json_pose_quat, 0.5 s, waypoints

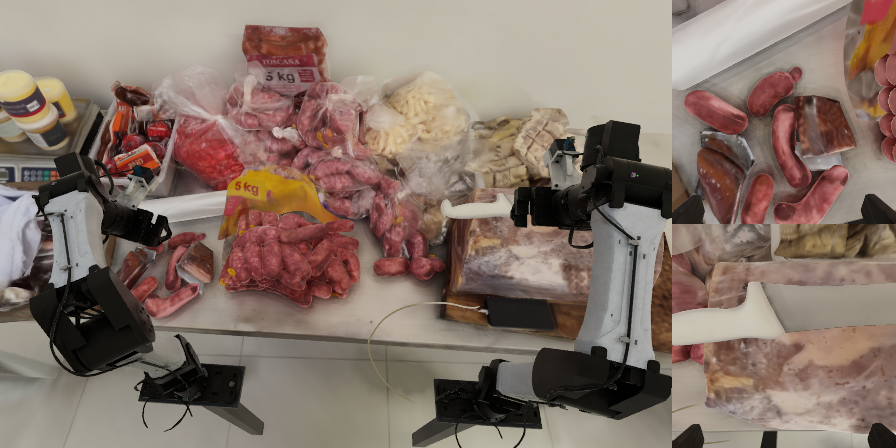R 275 -355 306, 43 0 -90, -1 -100 0, 94. L 275 427 180, 36 -10 -93, -24 -97 1, 90. Camera -159 -8 914, 54 4 -84, 6 -100 0
{"right": {"position": [0.275, -0.355, 0.306], "rotation": [0.001, 0.975, -0.006, 0.223], "gripper": 0.094}, "left": {"position": [0.275, 0.427, 0.180], "rotation": [0.026, 0.975, -0.118, 0.187], "gripper": 0.090}}

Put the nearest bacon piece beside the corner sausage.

{"right": {"rotation": [0.000, 0.975, -0.005, 0.223]}, "left": {"position": [0.270, 0.389, 0.226], "rotation": [0.000, 0.983, 0.009, 0.185], "gripper": 0.093}}
